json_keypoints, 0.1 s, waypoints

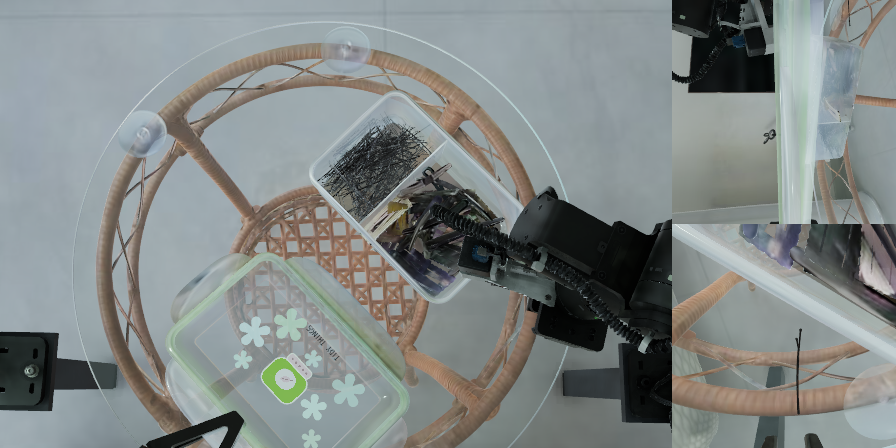R 86 -203 53, 5 20 -98, 97 -25 0, 13. L -46 91 139, 69 -71 -16, -16 7 -98, 11. Camera -8 -6 854, 20 1 -98, 2 -100 -1
{"right": {"points": [79.8, -226.2, 170.8, 69.8, -198.6, 53.3, 101.7, -207.0, 53.3]}, "left": {"points": [-128.6, 175.2, 158.2, -48.2, 91.5, 123.9, -43.3, 89.5, 154.0]}}

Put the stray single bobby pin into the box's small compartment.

{"right": {"points": [84.7, -218.0, 173.3, 77.1, -182.2, 57.8, 109.2, -190.2, 57.9]}, "left": {"points": [-130.0, 174.1, 157.5, -47.9, 91.1, 128.0, -44.7, 89.7, 147.7]}}
